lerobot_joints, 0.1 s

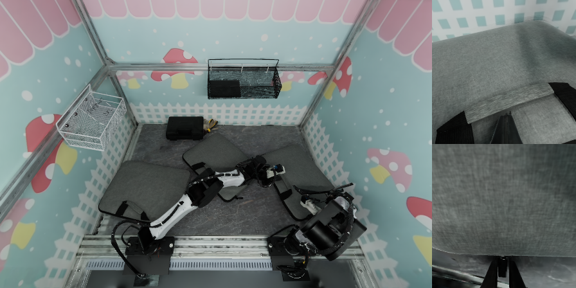R joints -54 72 30 -51 0 -74, 86 -426 17, -3 4 -100, 32 -94 -5, 9. L joints -56 154 116 14 32 18, 312 -311 42, 0 -93 -36, -100 2 -7, 0. Camera -141 42 896, 63 -2 -78, 0 -100 2
{"right_j1.pos": -54.1, "right_j2.pos": 72.0, "right_j3.pos": 30.2, "right_j4.pos": -51.2, "right_j5.pos": -0.3, "right_j6.pos": -73.6, "right_grip.pos": 10, "left_j1.pos": -56.3, "left_j2.pos": 153.8, "left_j3.pos": 115.5, "left_j4.pos": 13.8, "left_j5.pos": 31.6, "left_j6.pos": 17.6, "left_grip.pos": 0}

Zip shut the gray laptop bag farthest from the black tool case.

{"right_j1.pos": -54.7, "right_j2.pos": 72.3, "right_j3.pos": 31.3, "right_j4.pos": -49.4, "right_j5.pos": -0.4, "right_j6.pos": -74.1, "right_grip.pos": 8, "left_j1.pos": -56.4, "left_j2.pos": 155.2, "left_j3.pos": 114.8, "left_j4.pos": 11.5, "left_j5.pos": 31.1, "left_j6.pos": 17.9, "left_grip.pos": 0}
